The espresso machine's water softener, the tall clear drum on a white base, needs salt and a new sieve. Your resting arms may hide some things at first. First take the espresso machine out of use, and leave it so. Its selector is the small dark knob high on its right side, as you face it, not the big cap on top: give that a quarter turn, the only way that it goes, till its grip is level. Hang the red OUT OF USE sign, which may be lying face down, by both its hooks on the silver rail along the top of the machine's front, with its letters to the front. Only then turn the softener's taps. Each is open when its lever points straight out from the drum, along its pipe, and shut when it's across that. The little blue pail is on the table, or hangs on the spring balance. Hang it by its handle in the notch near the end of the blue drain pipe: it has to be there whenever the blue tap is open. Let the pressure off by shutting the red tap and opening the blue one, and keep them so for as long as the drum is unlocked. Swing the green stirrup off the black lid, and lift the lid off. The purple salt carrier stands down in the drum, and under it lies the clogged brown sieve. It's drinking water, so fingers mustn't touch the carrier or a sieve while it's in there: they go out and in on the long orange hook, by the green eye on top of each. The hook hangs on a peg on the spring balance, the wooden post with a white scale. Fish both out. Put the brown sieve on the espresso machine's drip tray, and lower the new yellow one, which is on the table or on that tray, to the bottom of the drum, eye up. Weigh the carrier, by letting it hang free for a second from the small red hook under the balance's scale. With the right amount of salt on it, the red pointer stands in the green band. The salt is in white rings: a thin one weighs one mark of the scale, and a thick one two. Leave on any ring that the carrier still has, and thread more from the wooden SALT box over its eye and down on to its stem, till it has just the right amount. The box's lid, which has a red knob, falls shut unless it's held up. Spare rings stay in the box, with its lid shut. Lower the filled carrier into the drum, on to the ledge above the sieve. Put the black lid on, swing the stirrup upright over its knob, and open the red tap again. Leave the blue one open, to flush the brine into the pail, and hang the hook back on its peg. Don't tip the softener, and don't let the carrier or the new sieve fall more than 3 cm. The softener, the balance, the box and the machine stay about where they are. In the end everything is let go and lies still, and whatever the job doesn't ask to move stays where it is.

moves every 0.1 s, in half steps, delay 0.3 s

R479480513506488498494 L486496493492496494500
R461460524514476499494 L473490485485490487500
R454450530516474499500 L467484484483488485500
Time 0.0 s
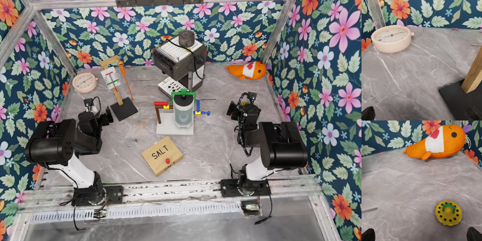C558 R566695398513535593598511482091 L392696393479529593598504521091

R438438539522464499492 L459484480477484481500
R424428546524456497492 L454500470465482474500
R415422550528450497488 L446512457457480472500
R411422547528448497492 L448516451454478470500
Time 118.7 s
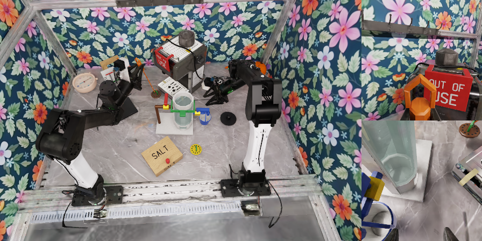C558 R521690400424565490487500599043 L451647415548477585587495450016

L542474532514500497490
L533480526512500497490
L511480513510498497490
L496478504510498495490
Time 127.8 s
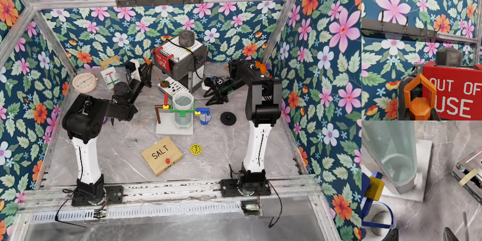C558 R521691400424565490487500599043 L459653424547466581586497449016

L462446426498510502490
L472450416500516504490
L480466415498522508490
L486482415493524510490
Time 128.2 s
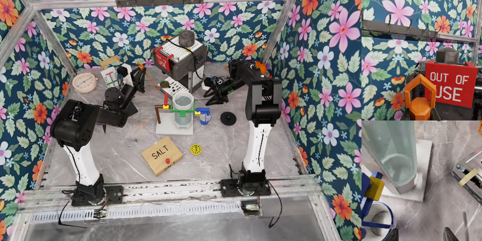C558 R521691400424565490487500599043 L453652416547468582586496450016

L488486413491526510490
L493486409491528510490
L497490438494522508490
L497494438492522508490
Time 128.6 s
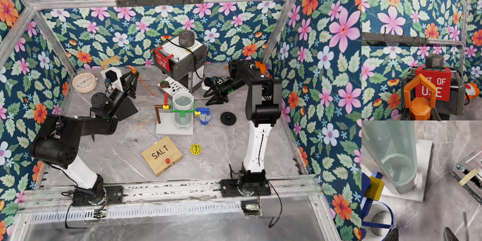C558 R521691400424565490487500599043 L448645403553468579583498444016

L496502432489524509490
L488500415487526511490
L493494436492520508490
L501496434491522510490
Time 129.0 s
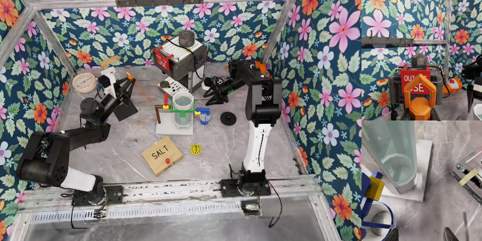C558 R521691400424565490487500599043 L446642390563472572575501434016

L506510430485526509490
L502510414483528511490
L503504434488522507490
L523502441489524509490
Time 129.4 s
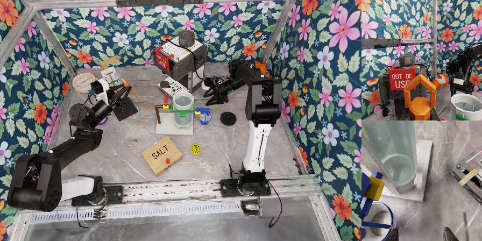C558 R521691400424565490487500599043 L445639378571474565568504427016

L541506446489526511490
L553502437491528514490
L547492442497524512490
L556498463495518512490
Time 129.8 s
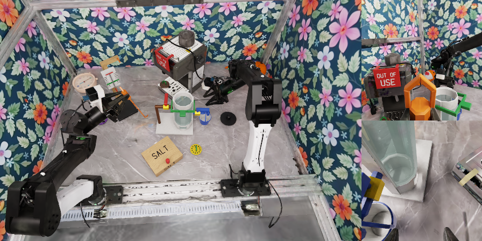C558 R521691400424565490487500599043 L446637367579478558560505420016

L567506483491514510490
L577506490491512510490
L576504498493508510490
L574500502498506508490
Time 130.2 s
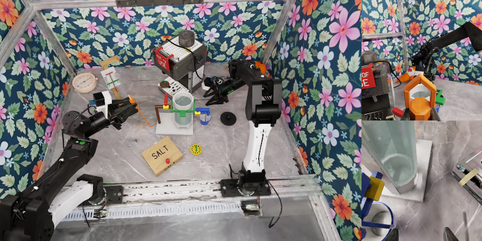C558 R521691400424565490487500599043 L456637358587483546547505412016

L576492498500508508490
L548488500502502504490
L548474497508504502490
L556470495510506501490
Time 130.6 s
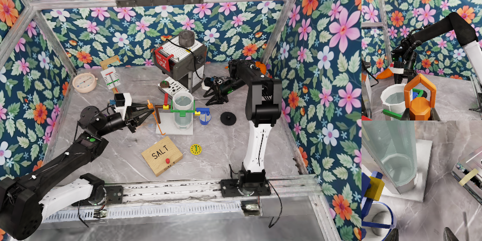C558 R521691400424565490487500599043 L471642355593490536537501407016

L579470490510512501490
L554470495510506499490
L550470495510506499490
L558466493510508497490
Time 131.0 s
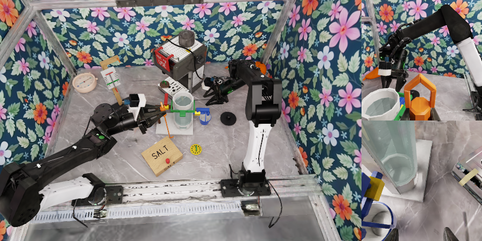C558 R521691400424565490487500599043 L479643354595493532532501405016

L579466488508512498490
L557468491508508496490
L550480495508508496490
L552494495508508496490
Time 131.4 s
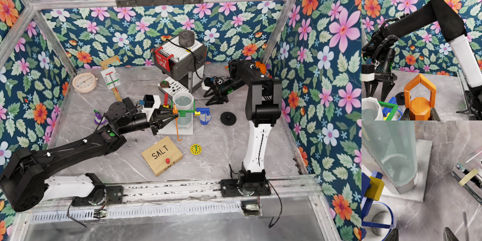C558 R521691400424565490487500599043 L492644351597497524524500403016

L560498493508510498490
L538506494508508498490
L514502499508502494490
L502500502508500492490
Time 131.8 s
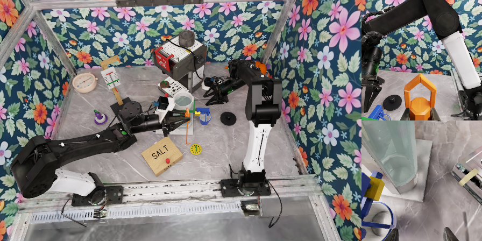C558 R521691400424565490487500599043 L502648349598500517517499402016

L498508500506500494490
L498516498
L498512498504500498490
L498506498
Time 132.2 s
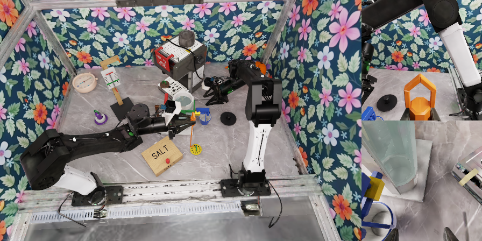C558 R521691400424565490487500599043 L506652349599500515515499401016

L498504500504502498490
L502504500
L504506502
L504504502
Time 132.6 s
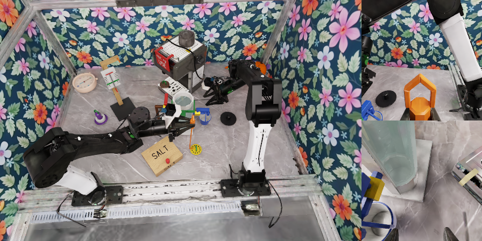C558 R521691400424565490487500599043 L505656349599501515515499401016

L500500500504500496490
L500494500504500496490
L498490500504500496490
L500490500
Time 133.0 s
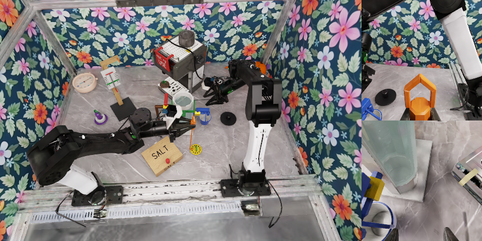C558 R521691400424565490487500599043 L506659349599502515515498401016

L500492498
L500492498
L500492498
L500494498
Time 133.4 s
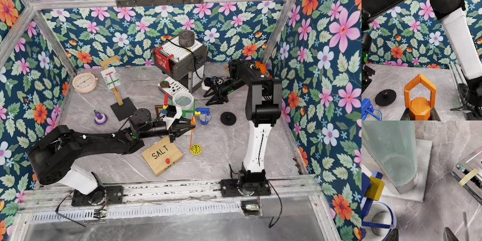C558 R521691400424565490487500599043 L506659349599501515515499401017

L500496498
L500496500
L500496500
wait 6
L504496498
L510496499502502498490
L510496499
L508498500
L506496502
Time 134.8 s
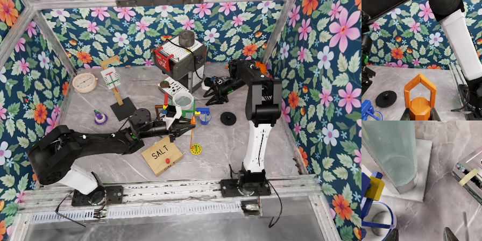C558 R521691400424565490487500599043 L506658349599500515515500401017

L506494502
L506496502
L506496502
L504496502
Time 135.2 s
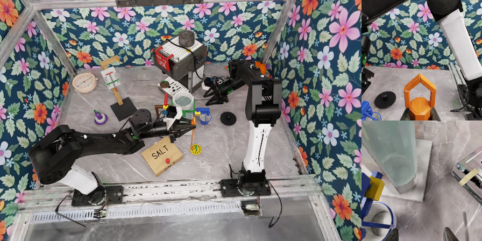C558 R521691400424565490487500599043 L506658348599500515515500401017

L504494502
L502496500
hold
hold
hold
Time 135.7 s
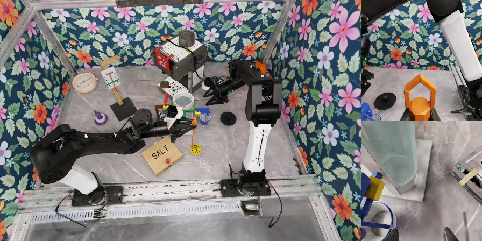C558 R521691400424565490487500599043 L507658349599499514514500401017

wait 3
L508502500
L516502501
L520500499500504500490
L520498501
L512496503
L504496502
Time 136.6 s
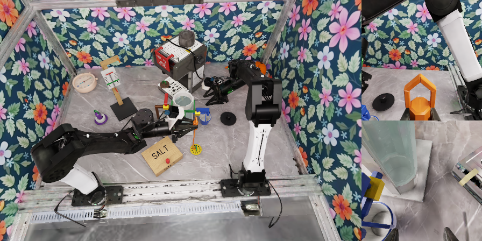C558 R521691400424565490487500599043 L509658348599500513513500401017

L500494500
L500496500
L500494502
L500494502
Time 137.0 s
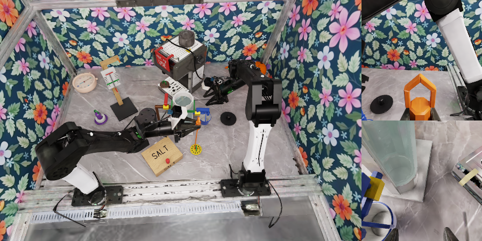C558 R521691400424565490487500599043 L511658348599500512512500401017

L494498498500500500490
L490502493
L485490489502500498490
L479476487504500496490
L477452485504500494490
L479436487504500494490
L482428491
L488418497498498500490
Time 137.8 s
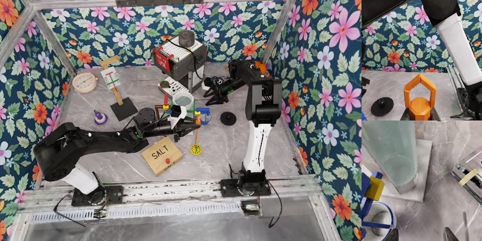C558 R521691400424565490487500599043 L510655348599497512512502401017

L488402505498496502490
L483394511496492504490
L483394513494492508490
L483398511491492510490
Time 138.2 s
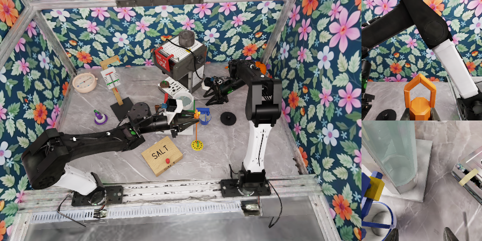C558 R521691400424565490487500599043 L508642347599492512513505401017

L487414517487492513490
L491428522485492517490
L488430531485488517490
L486428537485486515490
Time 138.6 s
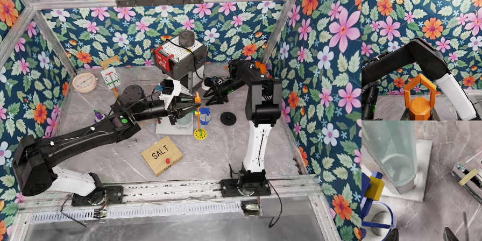C558 R521691400424565490487500599043 L508619347599489513514507401017

L479444563483474517490
L474460585481466517490
L469492601479460517490
L467514604481458515490
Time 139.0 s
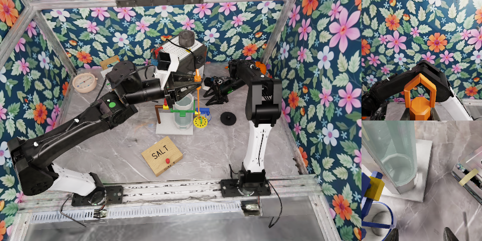C558 R521691400424565490487500599043 L506599350598489517518507402017

L471530593481462515490
L471530589483462513490
L470520583485464509490
L468514576490466505490
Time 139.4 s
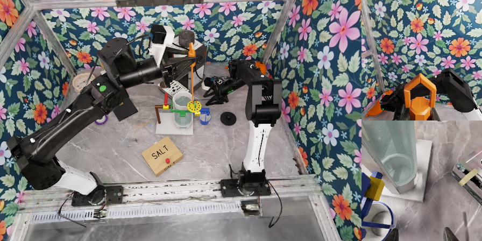C558 R521691400424565490487500599043 L503591361594492532533504406017

L471512563492472504490
L475516553494476504490
L480516545494480502490
L482514541496482502490
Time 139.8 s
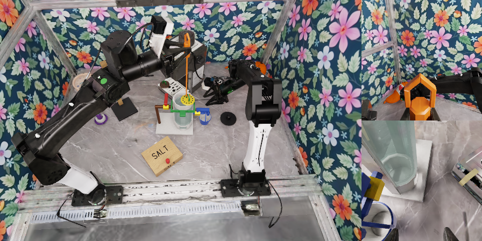C558 R521691400424565490487500599043 L499593374587498549549501413017

L484512537496484500490
L486506529498486500490
L487508521498490500490
L489512515500492498490
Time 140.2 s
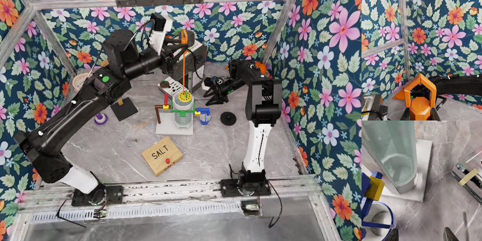C558 R521691400424565490487500599043 L497595380583499556556501417017

L489516513
L491524512
L489520509
L488508507
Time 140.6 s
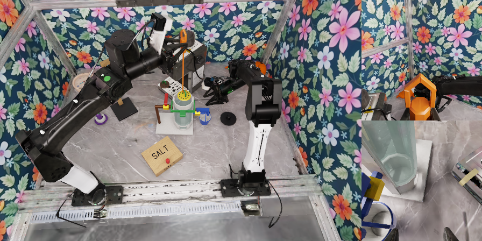C558 R521691400424565490487500599043 L497596382581499559559501419017

L486498503
L486498503
L486500503
L486502503
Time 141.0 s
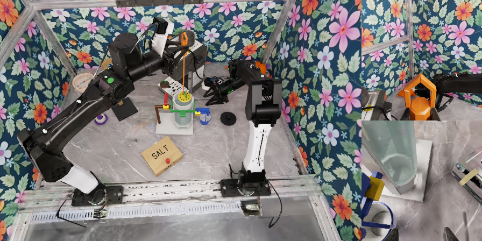C558 R521691400424565490487500599043 L497599383580500559559501420017

L486500503
L490496499
L492492496
L496494496
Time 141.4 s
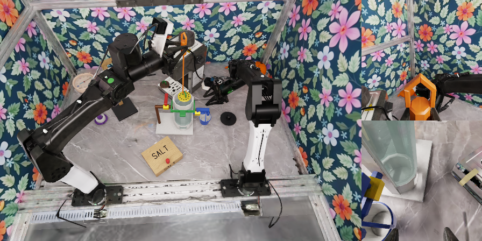C558 R521691400424565490487500599043 L497599383580500560560501420017

hold
hold
L502506502
L502506502
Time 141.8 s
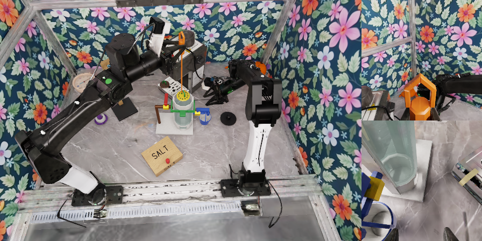C558 R521691400424565490487500599043 L495598383579499561561501421017

L502506502
L502504502
L502504502
hold
L502504502
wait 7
L506510504498500502490
L510516509496500504490
L511524511494500506490
L511530513494500506490
L509530511494500506490
L510528509494500506490
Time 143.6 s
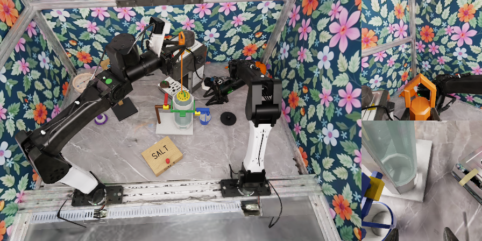C558 R521691400424565490487500599043 L496599383579499561561500421017

L504534504498500502490
L500544498
L496558496500502500490
L493546490506502494490
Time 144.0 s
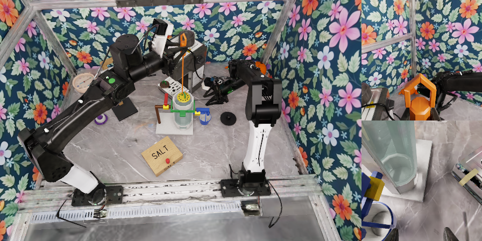C558 R521691400424565490487500599043 L497602385579502561561500421017

L487528485511500491490
L487516483515500487490
L489514483515500487490
L491518485515502487490
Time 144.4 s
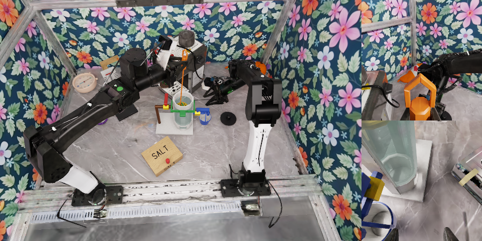C558 R521691400424565490487500599043 L497618386579509561561498421017

L495522490515502489490
L496520492513502489490
L498512494513500489490
L498492494511500491490
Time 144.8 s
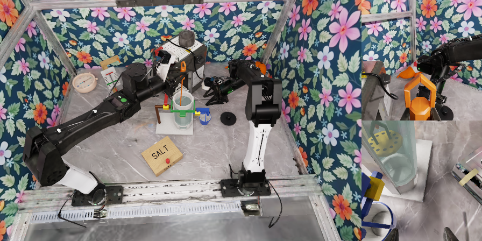C558 R521691400424565490487500599043 L496629385579507561561499421017

L496492494511500491490
L496496492508500492490
L496502492506500494490
L496502494504500496490
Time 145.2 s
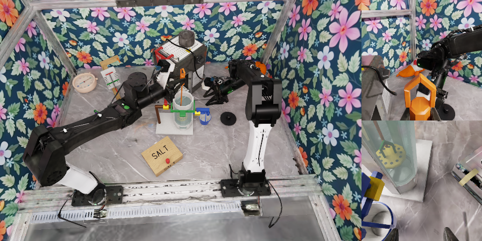C558 R521691400424565490487500599043 L496634384579504561561499421017

L498496496506500494490
L498500496506500494490
L500502496
L500504498
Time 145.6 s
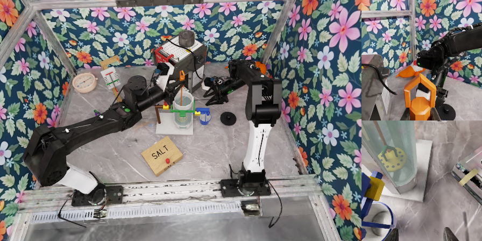C558 R521691400424565490487500599043 L496637384579503561561500421017

L502506498
L502512500
L502512500
L502508500
